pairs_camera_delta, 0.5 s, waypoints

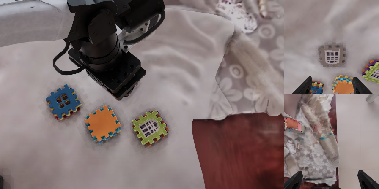R 439 -279 495, 0 -10 99, 99 -14 -2, 95. L -52 -27 721, 8 35 93, 74 61 -29, 69. Camera 711, -9 -35 -93

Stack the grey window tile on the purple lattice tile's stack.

R: position x=+0 y=+0 z=+0 grip=+1 | L: position x=+18 y=-5 z=+32 rotation rx=+1.5 ry=+0.3 rz=-1.7 grip=+1
